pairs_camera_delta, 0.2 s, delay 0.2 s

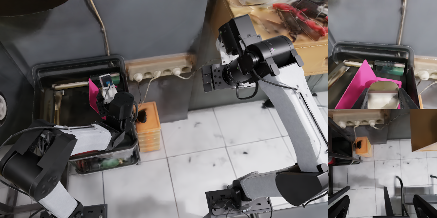R 165 -79 684, -8 7 99, 99 -12 9, 95. L -203 -66 853, -41 -63 65, 91 -31 28, 44. Camera 848, 2 -52 -85

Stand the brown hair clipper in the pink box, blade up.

R: position x=+0 y=+0 z=+0 grip=+1 | L: position x=-33 y=-11 z=-36 rotation rx=-5.2 ry=+10.4 rz=-13.4 grip=-6
